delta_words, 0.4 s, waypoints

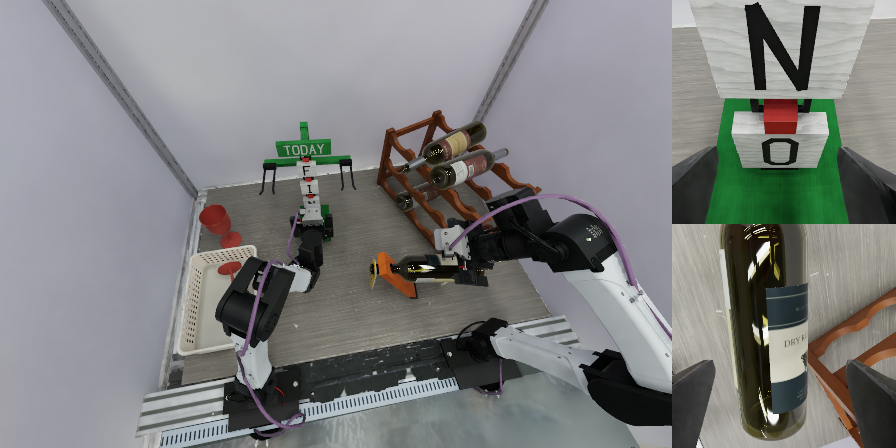R 278 562 263, -51 83 24, 2 -26 96, 87. L -81 721 486, -7 9 99, 100 1 7, 77. Camera 824, 0 84 54, 100 1 0

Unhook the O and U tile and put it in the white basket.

R right 0 open 1 L right 0 tipaway 0 close 35
